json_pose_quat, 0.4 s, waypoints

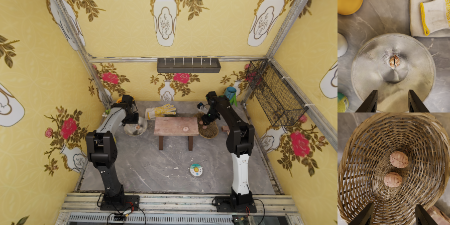R 470 -221 97, 12 5 -99, 61 -79 4, 54. L 457 288 121, 33 0 -94, 0 -100 1, 40. Camera -95 25 890, 63 3 -77, 1 -100 -2
{"right": {"position": [0.470, -0.221, 0.097], "rotation": [0.003, -0.944, -0.324, -0.066], "gripper": 0.054}, "left": {"position": [0.457, 0.288, 0.121], "rotation": [0.003, 0.986, 0.003, 0.167], "gripper": 0.040}}

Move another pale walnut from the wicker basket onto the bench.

{"right": {"position": [0.477, -0.217, 0.091], "rotation": [0.028, -0.943, -0.318, -0.093]}, "left": {"rotation": [0.002, 0.986, 0.001, 0.167]}}
